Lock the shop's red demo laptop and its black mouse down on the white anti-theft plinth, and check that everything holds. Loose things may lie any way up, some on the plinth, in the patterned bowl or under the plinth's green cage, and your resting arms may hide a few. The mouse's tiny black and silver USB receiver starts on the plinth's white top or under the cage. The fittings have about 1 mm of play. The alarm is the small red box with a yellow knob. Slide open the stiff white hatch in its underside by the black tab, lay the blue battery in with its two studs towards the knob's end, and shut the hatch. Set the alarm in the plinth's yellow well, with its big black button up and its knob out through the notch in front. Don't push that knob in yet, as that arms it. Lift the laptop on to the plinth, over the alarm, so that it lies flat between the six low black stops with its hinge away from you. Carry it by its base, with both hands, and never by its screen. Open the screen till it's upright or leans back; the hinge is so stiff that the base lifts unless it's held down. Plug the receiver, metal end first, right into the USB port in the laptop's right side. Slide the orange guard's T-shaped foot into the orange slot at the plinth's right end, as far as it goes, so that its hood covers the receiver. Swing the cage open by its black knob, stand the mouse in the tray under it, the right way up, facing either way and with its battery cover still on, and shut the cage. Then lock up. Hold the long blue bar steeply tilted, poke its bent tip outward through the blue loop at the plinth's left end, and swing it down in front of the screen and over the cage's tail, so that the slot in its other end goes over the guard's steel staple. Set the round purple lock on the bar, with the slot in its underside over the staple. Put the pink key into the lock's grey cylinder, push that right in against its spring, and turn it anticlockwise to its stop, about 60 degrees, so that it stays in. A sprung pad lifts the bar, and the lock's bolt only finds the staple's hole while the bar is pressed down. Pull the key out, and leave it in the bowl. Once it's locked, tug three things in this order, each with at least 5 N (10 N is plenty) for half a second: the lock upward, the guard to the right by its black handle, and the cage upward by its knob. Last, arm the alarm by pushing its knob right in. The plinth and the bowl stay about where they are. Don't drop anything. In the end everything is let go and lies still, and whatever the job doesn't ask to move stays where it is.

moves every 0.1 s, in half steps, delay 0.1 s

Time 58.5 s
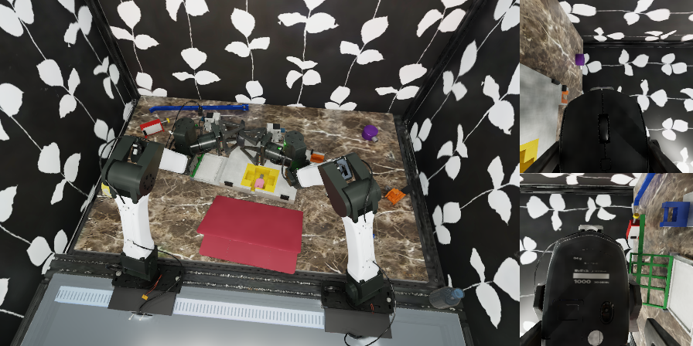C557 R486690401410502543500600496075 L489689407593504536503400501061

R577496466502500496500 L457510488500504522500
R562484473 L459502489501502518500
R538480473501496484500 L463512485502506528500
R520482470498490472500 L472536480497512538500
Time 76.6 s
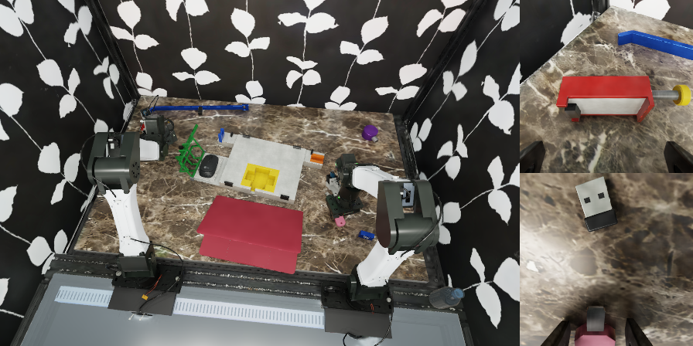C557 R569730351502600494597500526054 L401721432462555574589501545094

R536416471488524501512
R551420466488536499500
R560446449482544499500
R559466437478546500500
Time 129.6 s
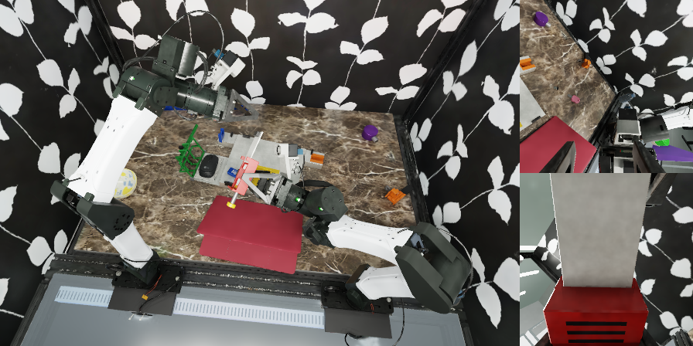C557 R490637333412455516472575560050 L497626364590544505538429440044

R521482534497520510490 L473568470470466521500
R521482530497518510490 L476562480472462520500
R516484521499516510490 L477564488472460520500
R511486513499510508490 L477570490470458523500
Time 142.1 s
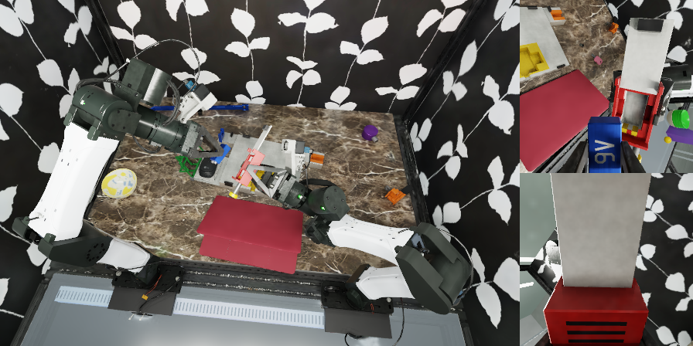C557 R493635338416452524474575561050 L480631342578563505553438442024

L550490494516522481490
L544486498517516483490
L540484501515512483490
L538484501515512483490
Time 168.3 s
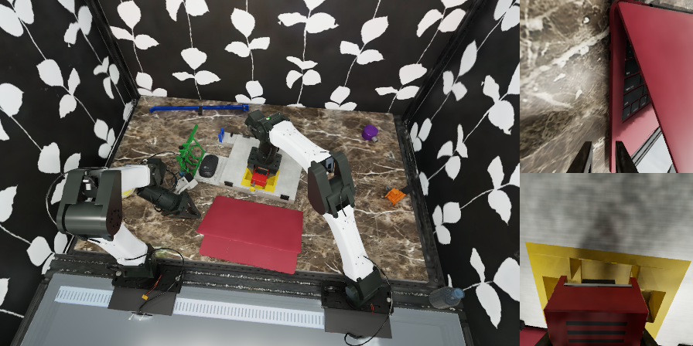C557 R503716383486599497597513477050 L453722346568572486570430486017

R514522499
R514516503
R513512509
R511510511
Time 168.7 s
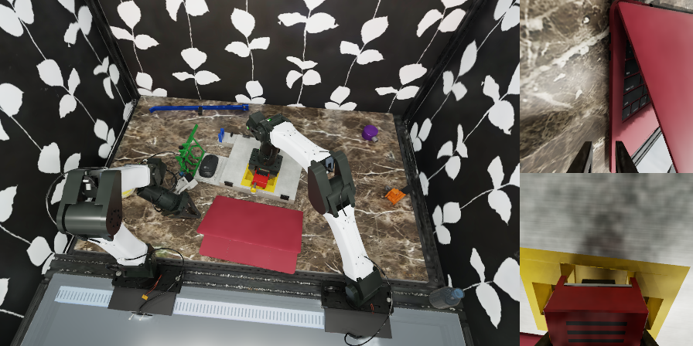C557 R504718383487599496597512477050 L453722346568572486570430486017

R507510511
R505510512
R501514508
R500520502
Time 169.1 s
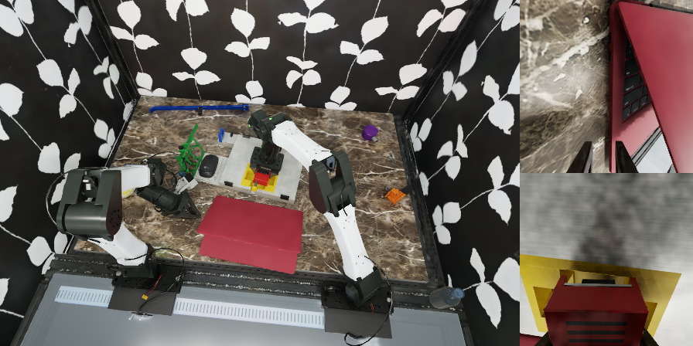C557 R505717385486599497596513477050 L453722346568572486570430486017

R498528498496500496490
R494534497497500492490
R492540495501500486490
R492542495503500482490
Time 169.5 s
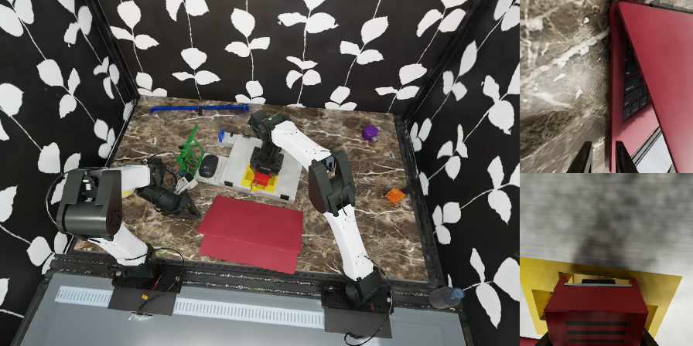C557 R505719384488599497597511478050 L453722346568572486570430486017

R492536495503502484490
R494540497501502484490
R498544498501504484490
R498550498501504482490
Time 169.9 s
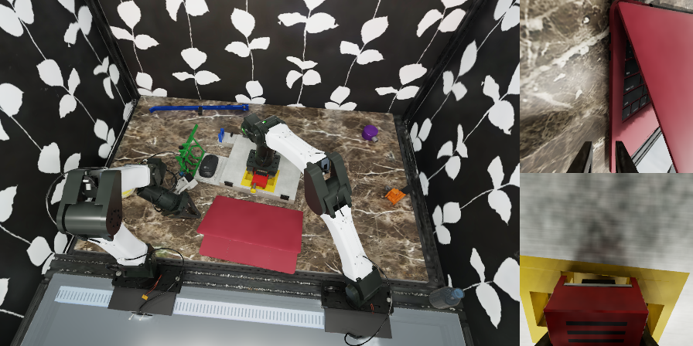C557 R503719384495600501598505479050 L453722346568572486570430486017

R500550494499504484490
R501556494495504488490
R502562496493504493490
R502564496494504495490
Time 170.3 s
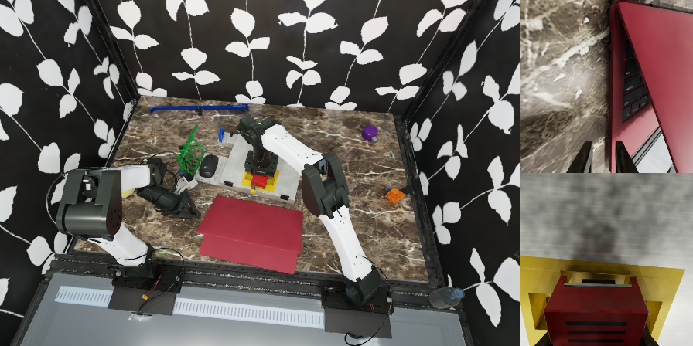C557 R503719384499600503598501479050 L453722346568572486570430486017

R502564496494504495490
R501564494494504495490
R501564494494504495490
R501564494494502495490
R501564494494502495490
R501564494494502495490
R502564496494502495490
R501564494494502495490
R501564494494502495490
R502564496494502495490
R502564496494502495490
R501564494494502495490
R501564494494502495490
R500500500500500500490
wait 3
R498494502
R498486502
R498484502497502508490
R500482502491504517490
R500486498486504523490
R500484496482504528490
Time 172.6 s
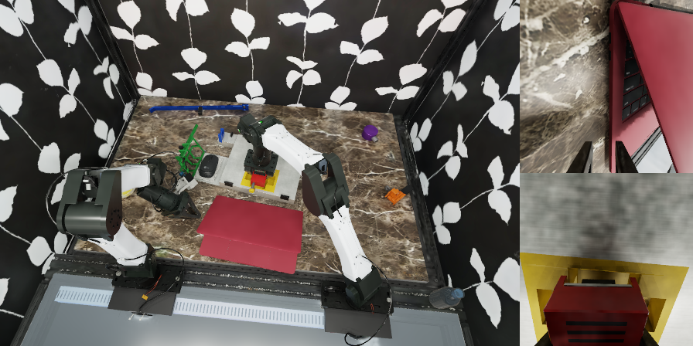C557 R502718384494600501597506478050 L453722346568572486570430486017

R502484496486502521490
R498484494491500515490
R493486493495498510490
R496486494497498506490
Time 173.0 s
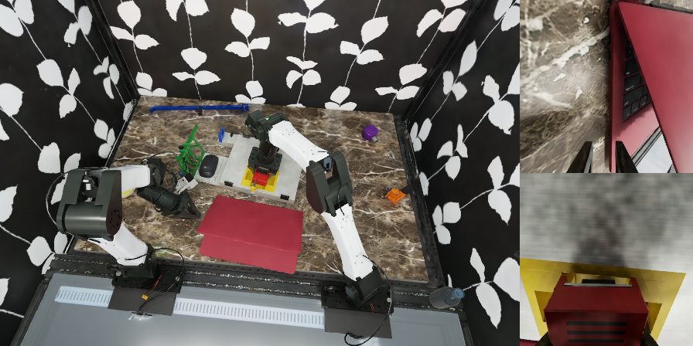C557 R504718384488599497596511475050 L453722346568572486570430486017

R496486494499500506490
R498486496
R498488498
R500488498
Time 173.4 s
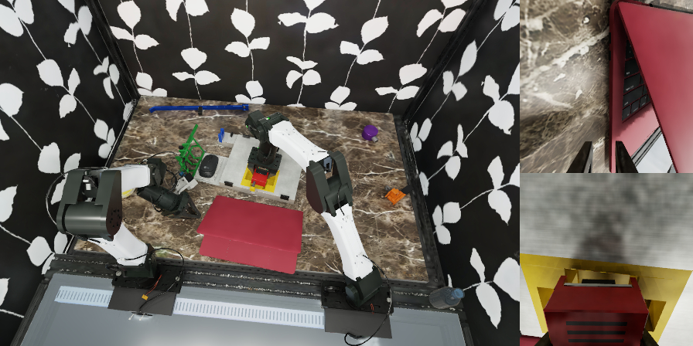C557 R503718384487599495596512476050 L453722346568572486570430486017

R500488498
R500490498
R500494498
hold
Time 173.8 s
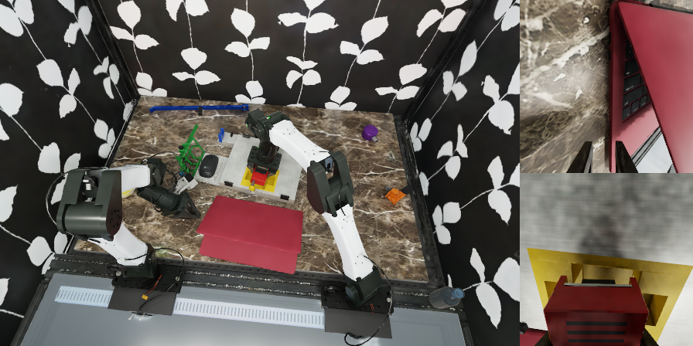C557 R502716384485599497596514476050 L453722346568572486570430486017

R504506498
R504508498
R502506500
hold
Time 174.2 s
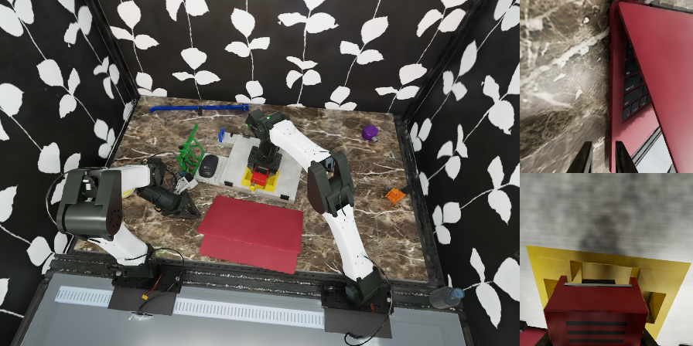C557 R503716383485599496596513476050 L453722346568572486570430486017

hold
hold
R500500500
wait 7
R500502500498500500490
R500504500496502500490
R498508500
R498510498
R498514500
R498518500
R500520500
R502522498
R506520498
R508516497
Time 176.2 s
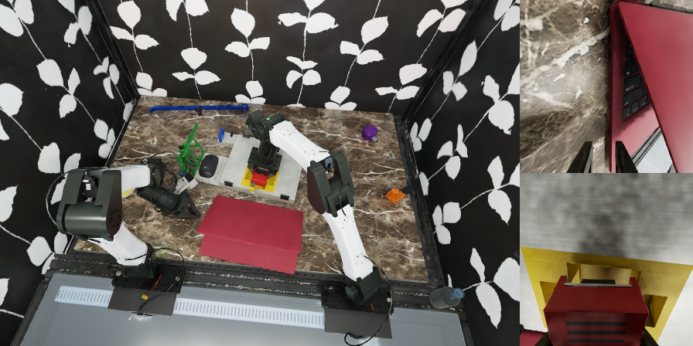C557 R503718383486599495596513476050 L453722346568572486570430486017

R508510501
R510504505
R511500509
R511500511
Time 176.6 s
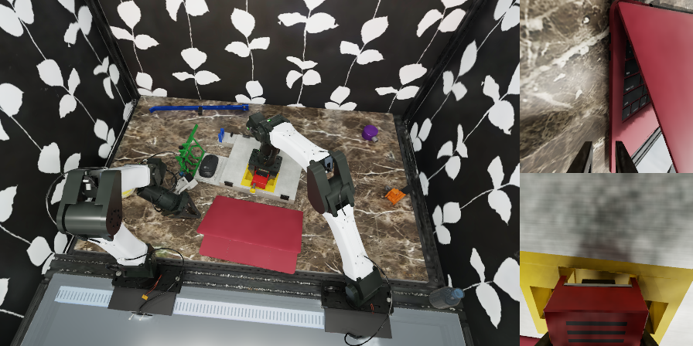C557 R503719383485599494596513475050 L453722346568572486570430486017

R511500511
R509502513
R507504513
R507510509
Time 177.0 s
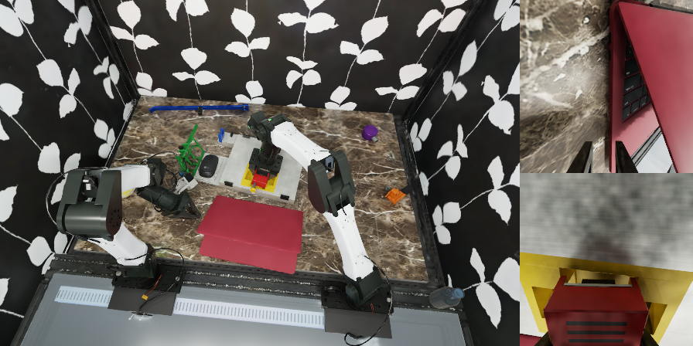C557 R504718384484599495596514475050 L453722346568572486570430486017

R500518504500500494490
R496526500501498490490
R494532499503498484490
R496540498506500477490
R496538498504500480490
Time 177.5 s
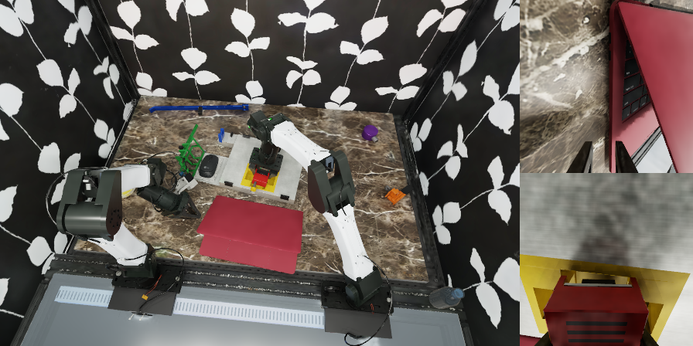C557 R503718383487599497597511477050 L453722346568572486570430486017

R498544500502502480490
R502548504502504480490
R504550506502504478490
R504546504501504482490
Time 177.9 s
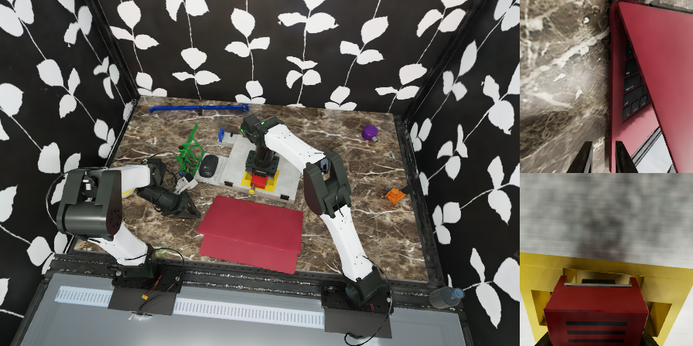C557 R503721383494600500597506477050 L453722346568572486570430486017

R500546502501502486490
R500548500499502490490
R500544500497502492490
R504542498497502492490
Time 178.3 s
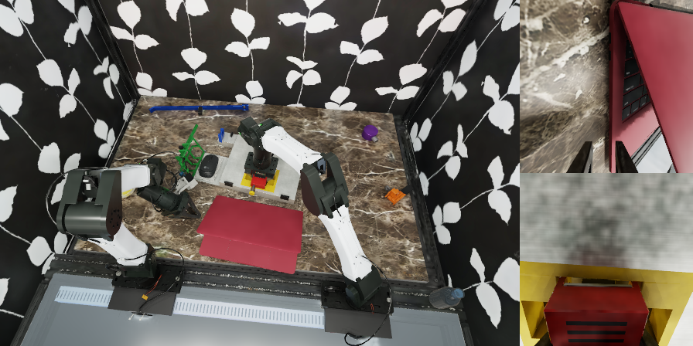C557 R503722383497600501597503477050 L453722346568572486570430486017

R504540498495502492490
R504540498495502492490
R502536498495502492490
R502536498497502492490
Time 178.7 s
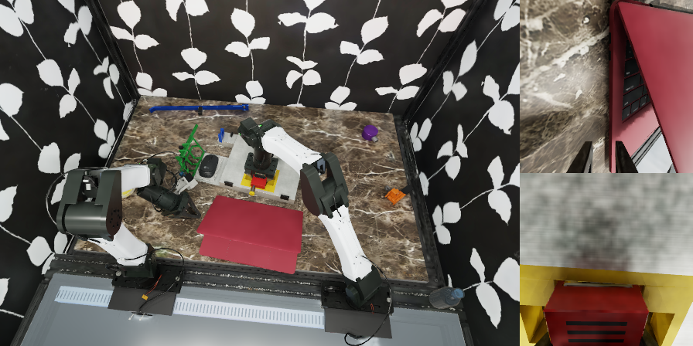C557 R503723383498600501597503477050 L453722346568572486570430486017

R500532500498500494490
R502516500
hold
hold
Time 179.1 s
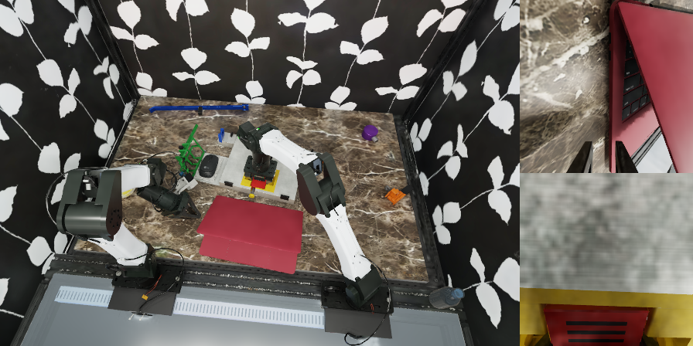C557 R503727383500600500597500476050 L453722346568572486570430486017

hold
R502500500500500498514
R502500500500500498513
R502500500500500498512
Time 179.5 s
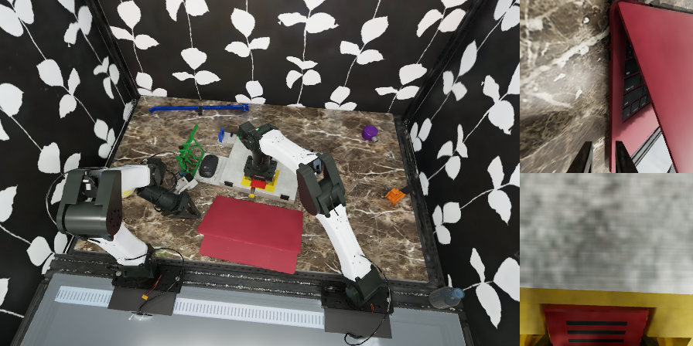C557 R503727383500600500597500477062 L453722346568572486570430486017

hold
hold
hold
R504472498 L500500498508492497500
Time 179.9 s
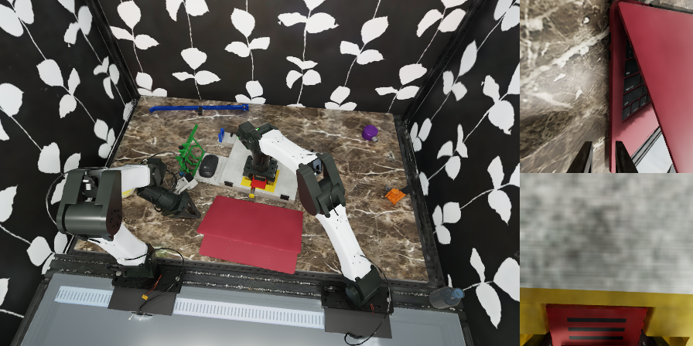C557 R503727383500600500597500477062 L453722346568572486570430486017

R506442496498502502500 L500500496516484497500
R508422495 L500500494522478494500
R524424472501500512500 L502496502518484495500
R538430449502500520500 L503496512512490495500
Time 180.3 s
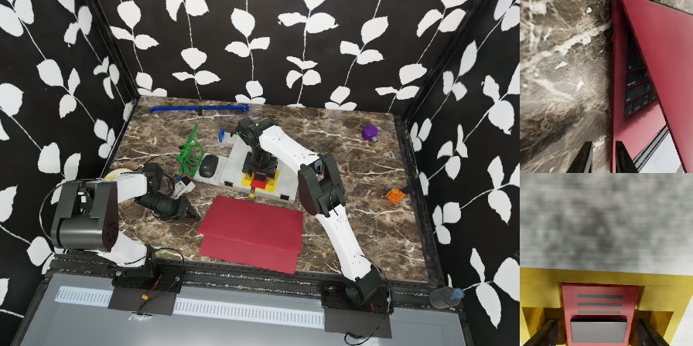C557 R503721383500600500597500477062 L452722343570572496571431485017

R543432436504500524500 L503498514506494498500
R534426451513500535460 L503500508504496498500
R529434458518498543460 L502500504
R528450454515496541472
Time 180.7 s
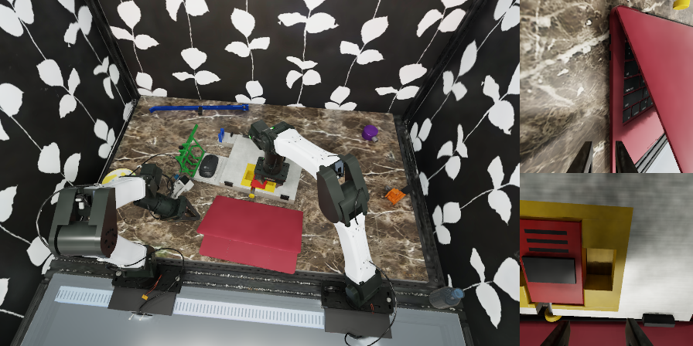C557 R513714370493600499597507475023 L452722345570571499570431485017

R526454454516494543493
R522452454518494543500
R522454452518494543500
R524450450518494543500
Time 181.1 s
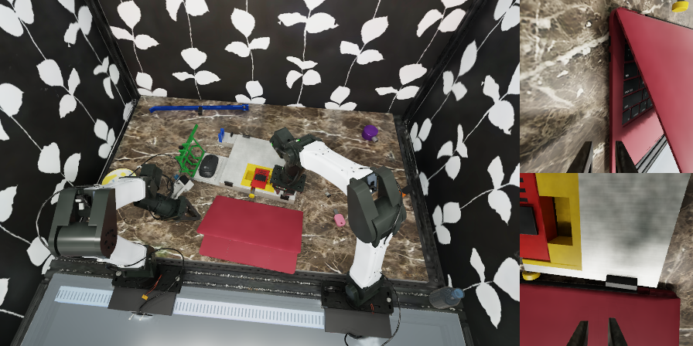C557 R521710360479598502595521475017 L453722345571571500570430485017

R526452448518494543500
R526456448516492543500
R525456444515492541500
R525456440516490543500
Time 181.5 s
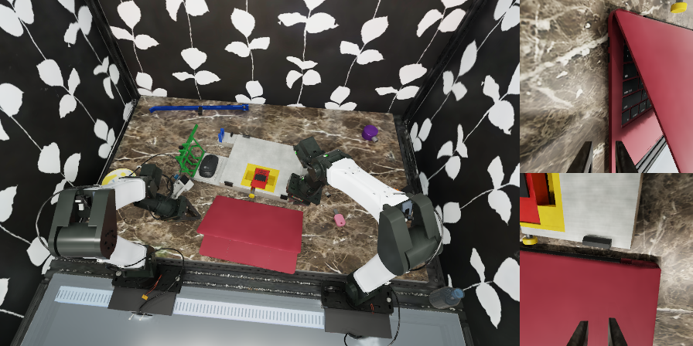C557 R528705350464593507590536475017 L453722345571571500570430485017

R525460438513490541500
R529460435513490541500
R528460431513488541500
R528464427511488539500
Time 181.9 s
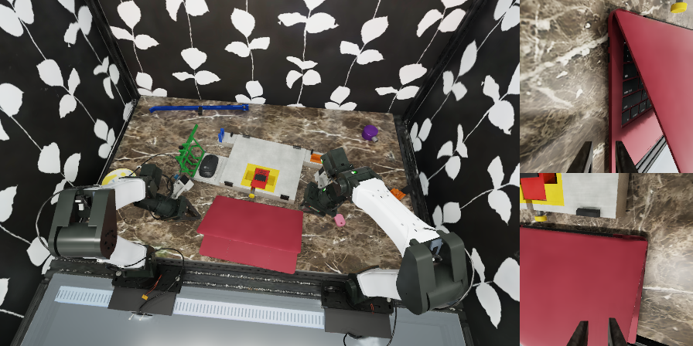C557 R536700341450586512583551477017 L453722345571571500570430485017

R526484424511486537500
R525506420511486537500
R518516428509484535500
R502536450508484527500
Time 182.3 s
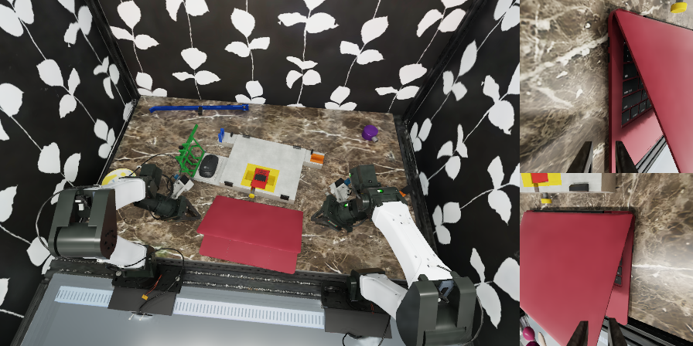C557 R544701331439578514575562477017 L453722345571571500570430485017

R488550473512484521500
R483560485513486517500
R486542499515490515500
R487530511517494513500
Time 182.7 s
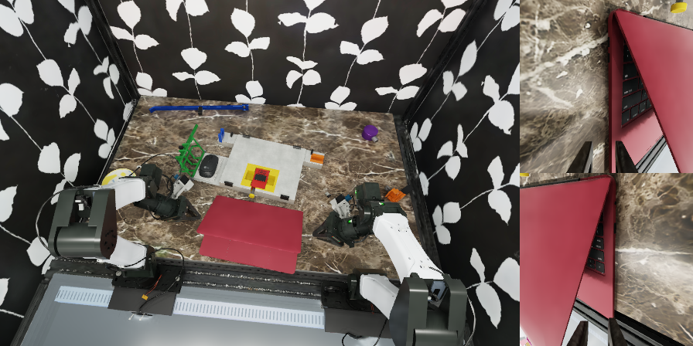C557 R544711325435576508573565478017 L453722345571571500570430485017

R489524517519496512500
R489528511515496511500
R489524509513496511500
R489518509515498511500
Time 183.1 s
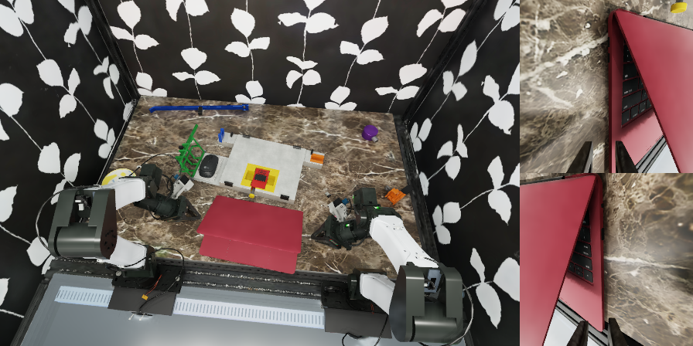C557 R544717326435575509573566480017 L453722345571571500570430485017

R489514509515498511500
R489510507513498511500
R489510507511498511500
R488510505511496511500
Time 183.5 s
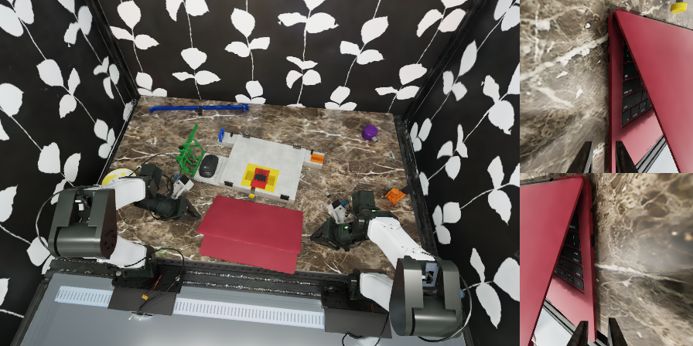C557 R544720327435575511573566481017 L453722345571571500570430485017

R488508501509496511500
R488502501509498511500
R488496501511498511500
R488492501511498511500
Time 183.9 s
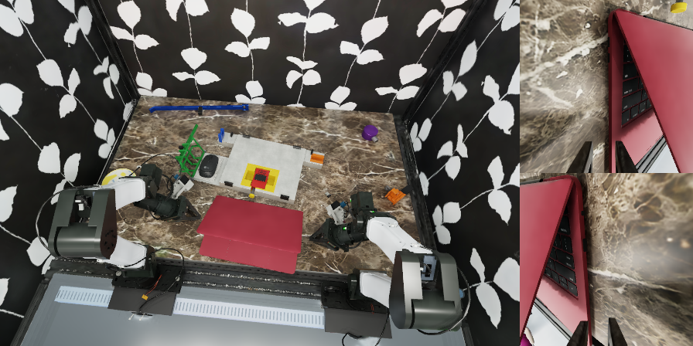C557 R544722327435575511573566482017 L453722345571571500570430485017

R488492501509498511500
R488490499509498511500
R488490499509498511500
R490492499507498509500
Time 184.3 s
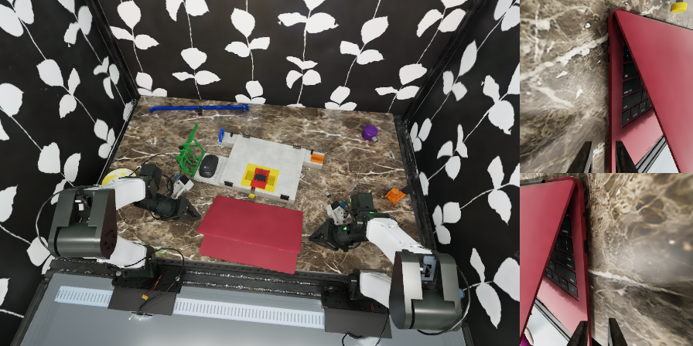C557 R543722327433573512571568483017 L453722345571571500570430485017

R494492502504498506500
R498496502
hold
hold
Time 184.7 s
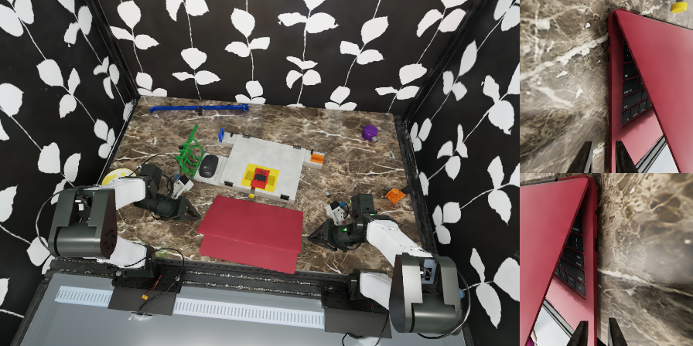C557 R542721327431571513569570485017 L453722345571571500570430485017

hold
hold
R488510503500500500500 L514510499
R476518504 L526516498
